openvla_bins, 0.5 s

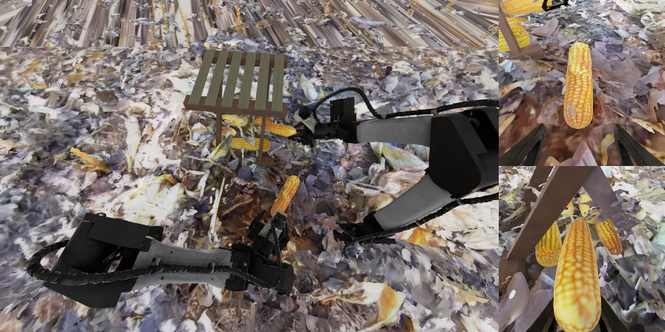R 170 -129 665, -81 -3 59, 33 -85 40, 40. L 81 177 548, 44 -47 76, 85 50 -19, 75. Camera 621, 1 -44 -90

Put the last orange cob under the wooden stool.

84 115 164 130 108 109 0 136 124 151 127 129 129 175
